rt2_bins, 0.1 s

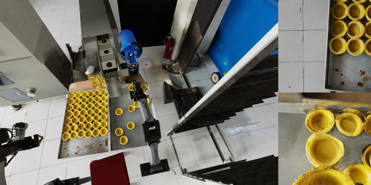R 578 -279 132, 64 6 -77, 8 -100 -1, 60. L 275 378 294, 44 2 -90, 3 -100 -1, 92. Camera 45 -217 1062, 49 -9 -87, -18 -98 0

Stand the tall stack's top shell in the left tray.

0 128 128 128 128 128 128 93 128 128 128 128 128 128 0
